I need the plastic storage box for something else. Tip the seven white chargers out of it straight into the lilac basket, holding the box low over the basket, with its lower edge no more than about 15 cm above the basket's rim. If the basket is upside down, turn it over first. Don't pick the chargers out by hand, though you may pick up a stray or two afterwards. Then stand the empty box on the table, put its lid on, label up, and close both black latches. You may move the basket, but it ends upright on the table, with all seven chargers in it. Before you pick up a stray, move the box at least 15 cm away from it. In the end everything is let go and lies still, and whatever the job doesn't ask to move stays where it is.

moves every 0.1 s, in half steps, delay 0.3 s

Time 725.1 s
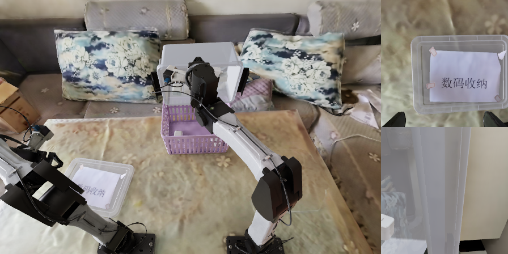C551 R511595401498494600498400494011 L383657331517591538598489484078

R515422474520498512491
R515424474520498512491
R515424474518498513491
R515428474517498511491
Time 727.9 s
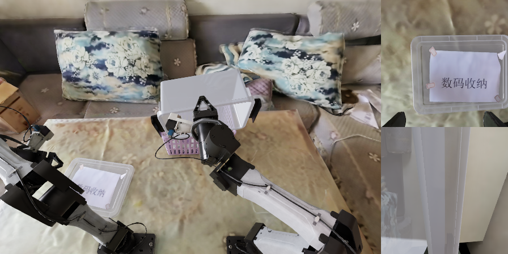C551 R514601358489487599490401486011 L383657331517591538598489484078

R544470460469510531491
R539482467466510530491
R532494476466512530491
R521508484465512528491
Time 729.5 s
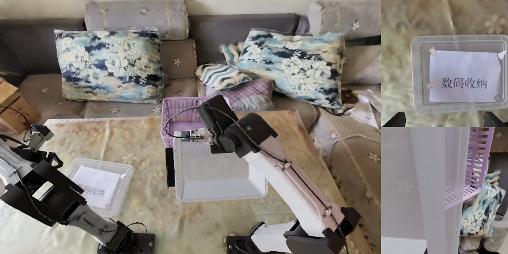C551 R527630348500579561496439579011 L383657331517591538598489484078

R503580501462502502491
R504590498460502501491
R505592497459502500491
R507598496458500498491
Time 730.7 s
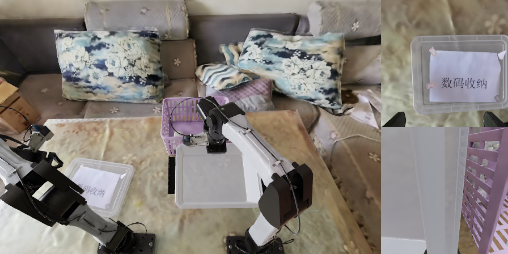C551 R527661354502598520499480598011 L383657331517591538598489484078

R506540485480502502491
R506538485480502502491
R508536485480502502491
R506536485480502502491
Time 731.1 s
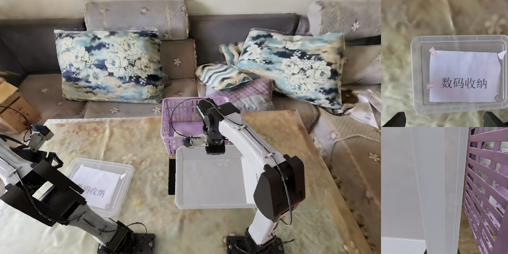C551 R527667355502599513499487599011 L383657331517591538598489484078

R506534485483502502491
R506526485485502501491
R507520483486502503491
R507518483488502502491
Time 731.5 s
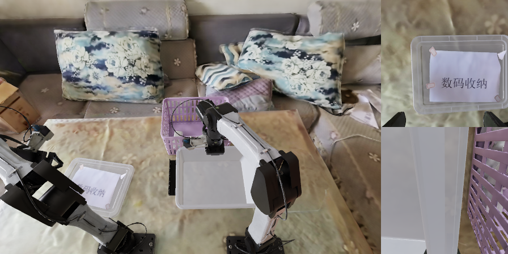C551 R527670355503600509499491600011 L383657331517591538598489484078

R507516483488502502491
R507518483488504502491
R507516483488504502491
R507516483488504502491
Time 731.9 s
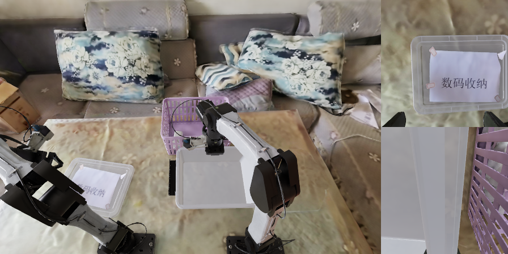C551 R527671356502600508499492600011 L383657331517591538598489484078

R507516483488504502491
R507516483488504502491
R507516483488504502491
R508516485489502501491
R504512486491502500491
R503506489
R502504492
R502502495
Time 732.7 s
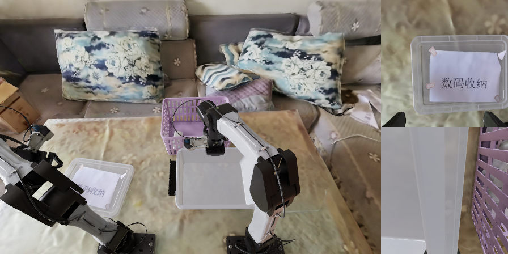C551 R527673355501600505500495600011 L383657331517591538598489484078

R502502495
R503502494
R503502494
R502502495
R502502495
R502502495
R503502494
R503502494
R502502495
R502524492496500500491
R503544489491500500491
R504560486488500500491
R501564490488500500491
R499562494491500500491
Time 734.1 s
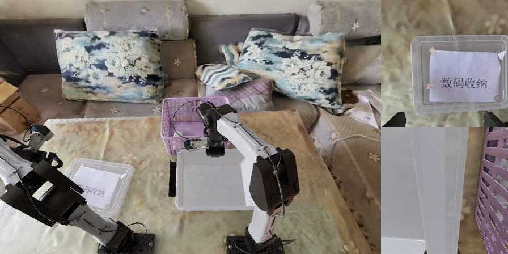C551 R528675354502600502500498600011 L383657331517591538598489484078

R498560492490500499490
R499546494493500499535
R499538498496500497535
R503526496495500496522
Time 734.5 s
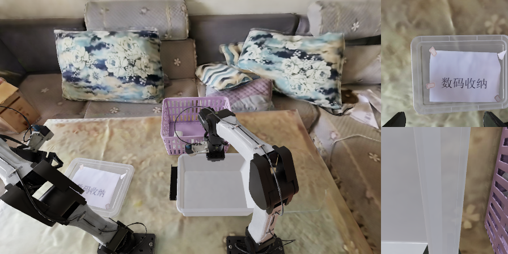C551 R528681352501600498500502600012 L383657331517591538598489484078

R504518495
R505518497497500495500
R505518497497500495500
R505518497497500495500
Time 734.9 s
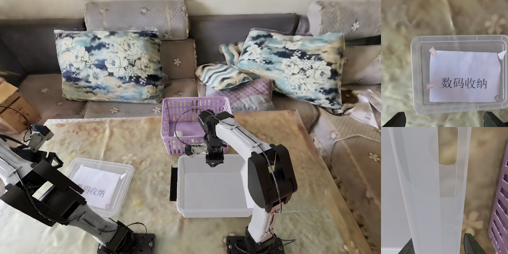C551 R527684352499600497500503600045 L383657331517591538598489484078

R505518497497500495500
R505488497502500495500
R504458500506500494500
R504428503511500496500
R500424513515500499500
R485410522521512505500
R477400517521524509500
R457402510519536515500
R442410502517546518500
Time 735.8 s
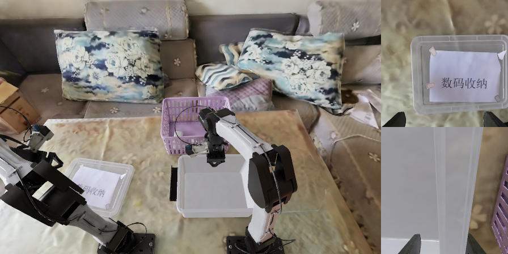C551 R528680350501600494501506600045 L383657331517591538598489484078

R425422491514550522533
R413430486511552524533
R429440486509544520515
R426446486509542520500
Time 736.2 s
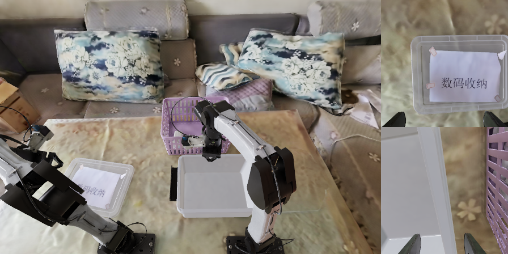C551 R525671351499600497513503599045 L383657331517591538598489484078

R422452483506542519500
R417454481506540519500
R411458483506540519500
R409468484506540519500
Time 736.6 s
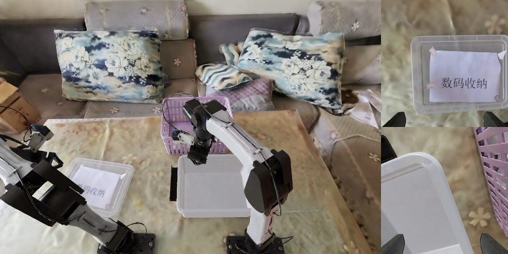C551 R513666347491600500535503593078 L383657331517591538598489484078

R402474483504542520500
R430476488502532517500
R431478490501534515500 L496506500499500498500
R424478489504534516500 L490512503
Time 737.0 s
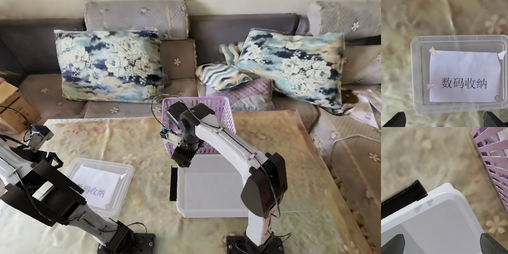C551 R502663343486599503548504587078 L383657331517591538598489484078

R406480485505536518500 L486516503498502496500
R426480486505530513500 L486514503
R428482489505532513500 L480518504499502498500
R423482492506534515500 L473520505501504497500
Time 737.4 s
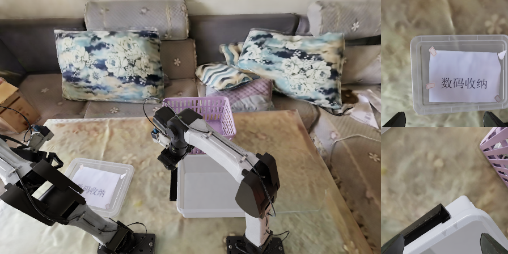C551 R489664339481598505562508578078 L382658331518591537598487484078

R410486490507536517500 L467526507501504497500
R432486492508530514500 L470518507
R433490493507534512500 L471516509503504501500
R428490494508536514500 L467516511503504501500
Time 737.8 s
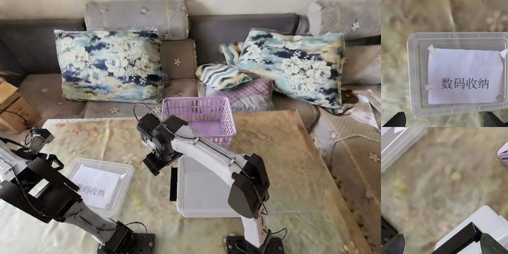C551 R477665335476597507571512569078 L380663331522591535597483484078

R415496490507538517500 L463524511504506498500
R434492492507532512500 L471518509
R436496496508534514500 L473518508504504498500
R428498498509536516500 L470518512504504498500
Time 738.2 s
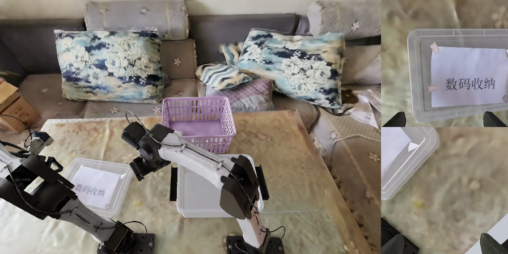C551 R465668331473596510579516559078 L377668332526591533596479483078

R418504492507540517500 L466528512503506496500
R420516487507542517500 L467538511502506495500
R422522490508544519500 L470540507501506493500
R433518493507544517500 L473534508502506495500
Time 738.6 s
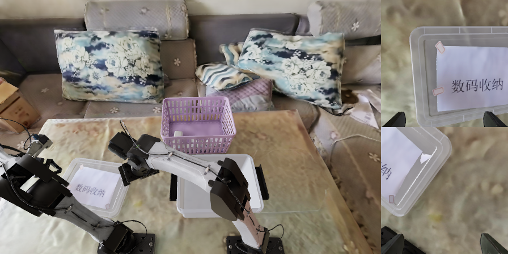C551 R457672328470595514585520548078 L374672333529590532595476482078

R443530497506546515500 L474534507502506495500
R448532501507546517500 L479536507502506495500
R455530502507542517500 L481534506502504495500
R478520501506532511500 L485520506
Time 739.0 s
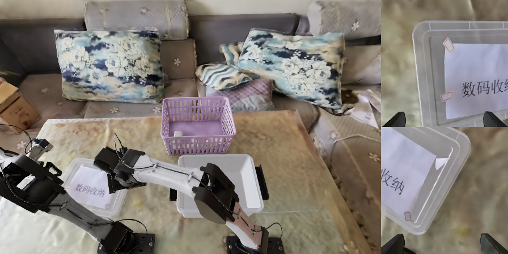C551 R444681323468593519592526531078 L369681333535589530593470480078

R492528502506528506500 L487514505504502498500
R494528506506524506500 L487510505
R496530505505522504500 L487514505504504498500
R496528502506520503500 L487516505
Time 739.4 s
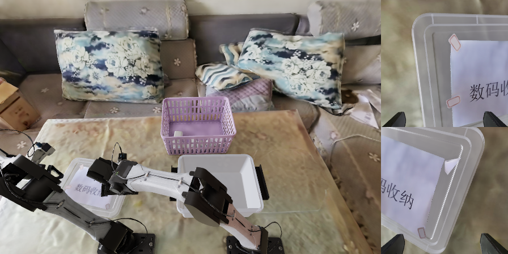C551 R436687321464590525593533515078 L368688334539588528592466479078

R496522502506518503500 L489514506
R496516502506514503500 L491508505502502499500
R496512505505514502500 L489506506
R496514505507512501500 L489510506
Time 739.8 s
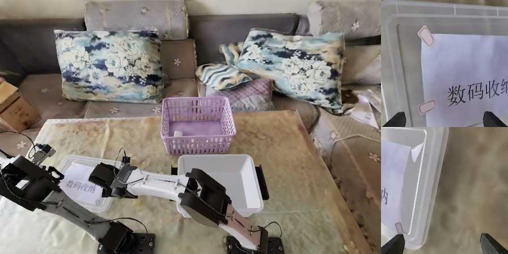C551 R436692321464589528593536507078 L367691334541587528591464478078

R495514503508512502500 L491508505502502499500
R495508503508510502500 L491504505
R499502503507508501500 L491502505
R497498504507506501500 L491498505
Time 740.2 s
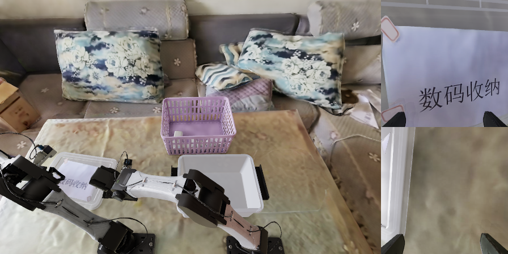C551 R435695321465589529593536502078 L367692334542586527590463478078

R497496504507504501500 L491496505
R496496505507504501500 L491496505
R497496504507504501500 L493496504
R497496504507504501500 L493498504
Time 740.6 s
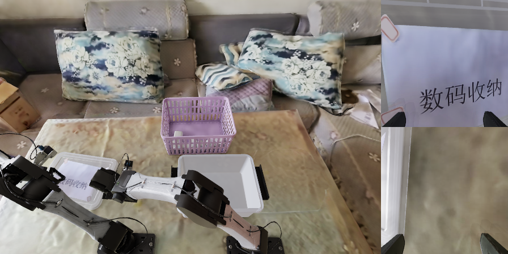C551 R435697320465588530593537500078 L367693334543586527590462478078

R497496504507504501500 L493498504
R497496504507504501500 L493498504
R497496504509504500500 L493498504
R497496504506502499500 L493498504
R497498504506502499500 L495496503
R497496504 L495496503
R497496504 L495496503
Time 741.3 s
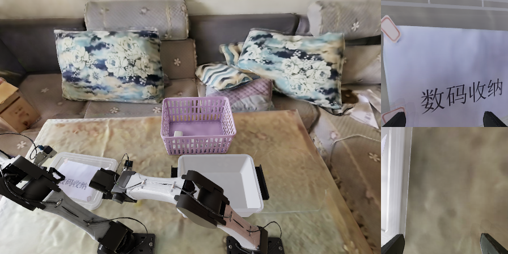C551 R435697321465588531593538499078 L366693334543586527590463477078

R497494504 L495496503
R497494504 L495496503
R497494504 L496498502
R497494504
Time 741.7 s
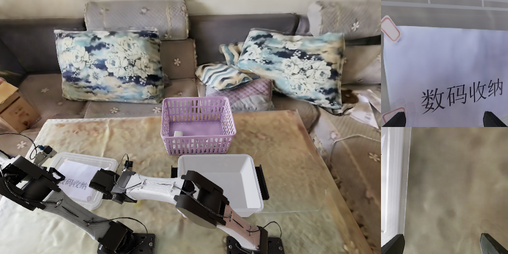C551 R435697321465588532593537499078 L366693334543586527590463477078

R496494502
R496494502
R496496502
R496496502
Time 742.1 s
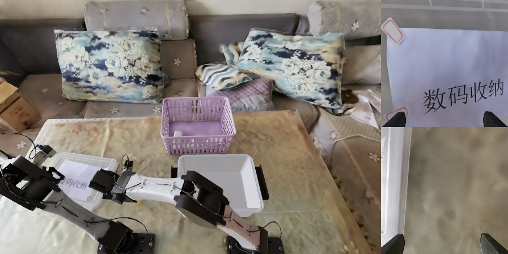C551 R435697321465588533593537499078 L366693334542586528590463477078

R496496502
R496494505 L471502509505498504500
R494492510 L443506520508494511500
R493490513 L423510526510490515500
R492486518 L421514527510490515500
